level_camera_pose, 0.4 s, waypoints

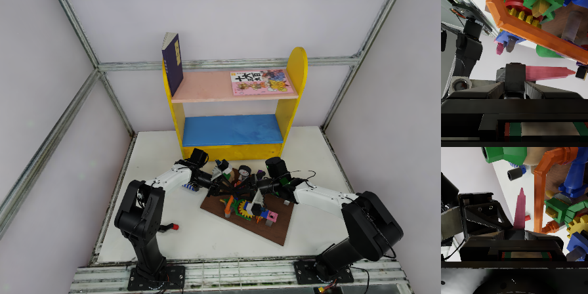R 54 727 380, -93 37 -2, 36 88 -31, 30. L 33 720 385, 92 32 -24, 13 32 94, 22. Camera 877, -1 76 65, 100 2 0
R514682345407537498536588469030 L508680346592532476513532594022

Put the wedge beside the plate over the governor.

R514682346408539500537588469016 L508681347591534477512532594010
